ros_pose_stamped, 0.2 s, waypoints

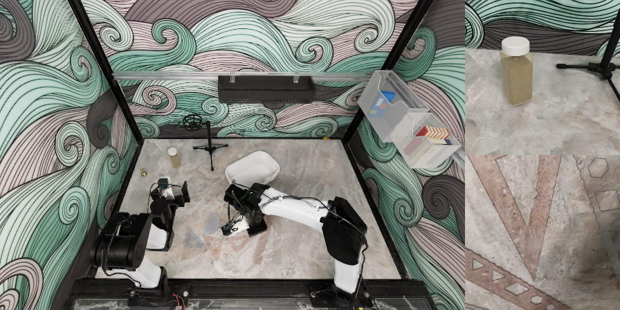R 211 -19 75, 6 -6 -100, 94 35 4, 49. L 366 302 122, 99 4 -13, 5 -100 7, 94. Camera -121 54 884, 65 1 -76, 1 -100 0
right_pose: {position: {x: 0.2114, y: -0.0192, z: 0.0745}, orientation: {x: 0.570, y: 0.821, z: -0.006, w: 0.041}}
right_gripper: {position: 0.0486}
left_pose: {position: {x: 0.3660, y: 0.3018, z: 0.1220}, orientation: {x: 0.752, y: 0.040, z: 0.658, w: 0.009}}
left_gripper: {position: 0.0940}

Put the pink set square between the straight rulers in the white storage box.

right_pose: {position: {x: 0.1993, y: -0.0082, z: 0.0690}, orientation: {x: 0.548, y: 0.837, z: -0.003, w: 0.005}}
right_gripper: {position: 0.0494}
left_pose: {position: {x: 0.3660, y: 0.3018, z: 0.1221}, orientation: {x: 0.752, y: 0.040, z: 0.658, w: 0.009}}
